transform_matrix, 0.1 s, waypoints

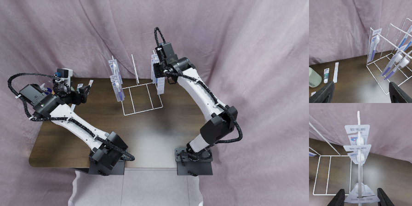R 364 -50 296, 66 17 -73, 26 -97 1, 44. L 229 315 336, 89 -24 -38, -26 -97 0, 80. Camera -183 -11 907, 50 -1 -87, 0 -100 1
right matrix: 0.706 0.257 0.661 0.364 0.194 -0.966 0.168 -0.050 0.682 0.009 -0.732 0.296; gripper: 0.044
left matrix: 0.369 -0.260 0.892 0.229 -0.095 -0.966 -0.242 0.315 0.924 0.005 -0.381 0.336; gripper: 0.080

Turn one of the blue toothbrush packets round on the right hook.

right matrix: 0.696 0.263 0.668 0.363 0.195 -0.965 0.176 -0.050 0.691 0.008 -0.723 0.298; gripper: 0.036
left matrix: 0.372 -0.266 0.889 0.229 -0.100 -0.964 -0.247 0.314 0.923 0.003 -0.386 0.336
